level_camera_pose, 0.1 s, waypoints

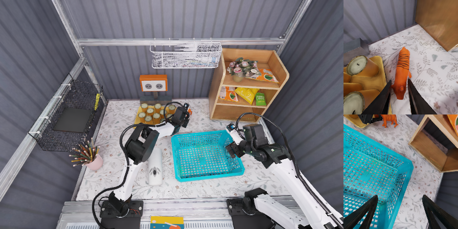R 307 689 377, -9 79 60, 84 -26 47, 89. L 69 810 642, 29 58 76, 90 11 -43, 30. Camera 873, -1 77 63, 100 1 0
R577672344491579560584474547089 L517703411529558576590511457030

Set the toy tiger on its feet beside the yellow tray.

R577667349490568573595484528090 L517702411529558576590511457025
